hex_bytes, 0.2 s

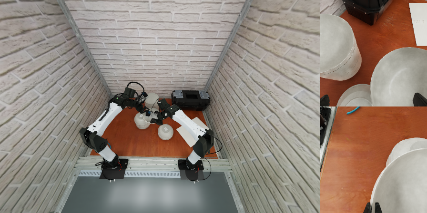R -60 634 367, -70 72 -1, -6 -4 100, 5. L -117 587 493, 61 69 39, 55 -1 -83, 93. Camera 877, 1 77 64, 100 -1 0

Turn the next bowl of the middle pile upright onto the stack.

8117F47EB7FA80E7EFFFF8008008008008008000C1
